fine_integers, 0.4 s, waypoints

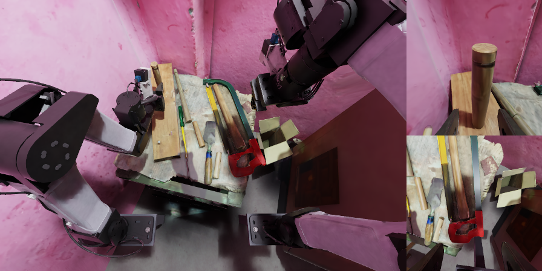R 294 -161 219, 23 4 -97, 18 -98 0, 66. L 451 165 99, 98 -12 -16, -13 -99 -3, 44. Camera 54 0 561, 40 -1 -91, 0 -100 1
29351,-16121,21909,-30890,-2740,-3628,6571,45088,16479,9911,23398,-1738,19964,4434

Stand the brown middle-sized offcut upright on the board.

30686,-7428,13596,-31416,-3183,-297,4647,35903,20124,16081,25179,-1339,17754,4514
